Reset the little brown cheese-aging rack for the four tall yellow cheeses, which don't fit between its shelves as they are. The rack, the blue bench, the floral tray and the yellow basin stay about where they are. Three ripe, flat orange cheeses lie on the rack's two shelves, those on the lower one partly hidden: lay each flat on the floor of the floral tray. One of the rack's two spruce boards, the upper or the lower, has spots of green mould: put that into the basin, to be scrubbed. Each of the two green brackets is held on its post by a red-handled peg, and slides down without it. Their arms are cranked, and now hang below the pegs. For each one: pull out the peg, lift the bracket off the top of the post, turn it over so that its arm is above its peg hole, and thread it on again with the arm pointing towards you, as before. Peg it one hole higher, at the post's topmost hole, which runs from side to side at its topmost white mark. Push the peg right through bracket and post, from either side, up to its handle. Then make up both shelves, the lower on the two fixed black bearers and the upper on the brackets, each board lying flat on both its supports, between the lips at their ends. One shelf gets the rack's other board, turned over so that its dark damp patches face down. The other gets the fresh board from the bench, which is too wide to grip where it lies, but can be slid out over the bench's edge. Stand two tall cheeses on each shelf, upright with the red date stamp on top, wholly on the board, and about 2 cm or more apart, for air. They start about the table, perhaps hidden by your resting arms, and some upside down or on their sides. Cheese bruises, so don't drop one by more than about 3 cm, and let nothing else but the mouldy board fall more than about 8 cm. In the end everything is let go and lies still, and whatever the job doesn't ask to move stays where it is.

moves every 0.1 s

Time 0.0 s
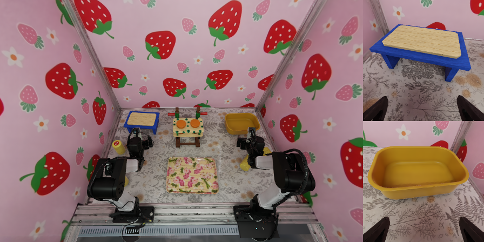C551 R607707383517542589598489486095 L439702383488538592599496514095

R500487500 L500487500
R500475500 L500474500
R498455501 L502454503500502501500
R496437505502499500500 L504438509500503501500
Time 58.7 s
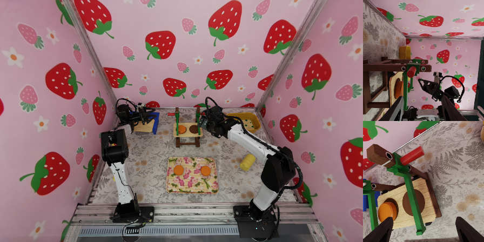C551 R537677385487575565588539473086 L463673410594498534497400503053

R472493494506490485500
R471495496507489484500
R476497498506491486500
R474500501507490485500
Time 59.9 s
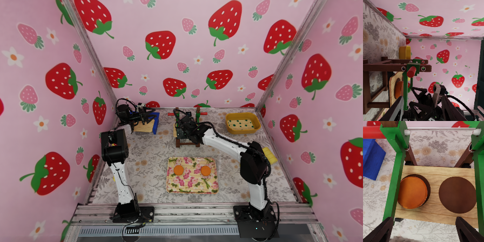C551 R507687380486574566599508512086 L463673410594498534497400503053

R488497514508497496500
R488499513507497496500
R491499511506498496500
R494499509504498496500
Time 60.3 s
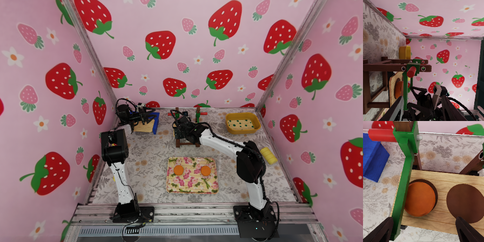C551 R504688382485571569599505515086 L463673410594498534497400503053

R494501508504498496500
R495503507503499496500
R494505507503499496500
R494506507503499496500
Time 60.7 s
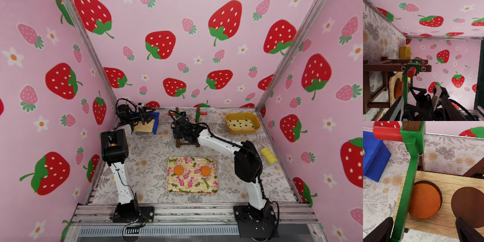C551 R502690383485571569598503518086 L463673410594498534497400503053

R497503506503499496500
R499495508504500498500
R500491508504501499500
R500491508504501500500
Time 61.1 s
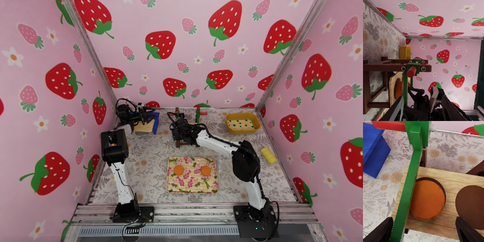C551 R501692382486572568598501520086 L463673410594498534497400503053

R501491508504502500500
R501492508504502500500
R501492508504502500500
R501495506503501500500
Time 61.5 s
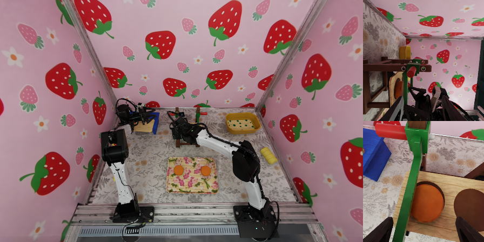C551 R501690384486570570598500520086 L463673410594498534497400503053

R501498504
R501501502
R501502501
hold
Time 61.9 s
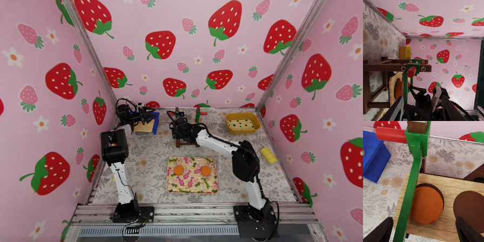C551 R501690384486569571598500519086 L463673410594498534497400503053

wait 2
R500504503
R499508506
R498511509
R499511511
R500506510
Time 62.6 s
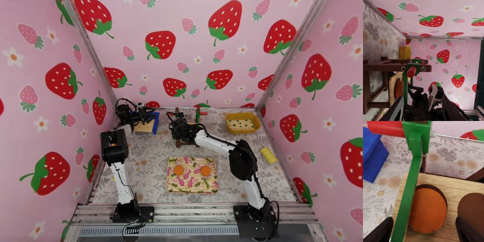C551 R500694386487570571598498519086 L463673410594498534497400503053

R499502509
R497501508
R496502508
R497503506
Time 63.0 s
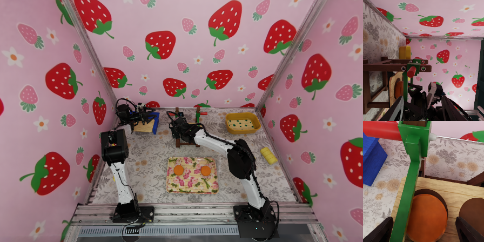C551 R500695389487569571598498519086 L463673410594498534497400503053

R498505506
R498504507
R498504507
R498502505
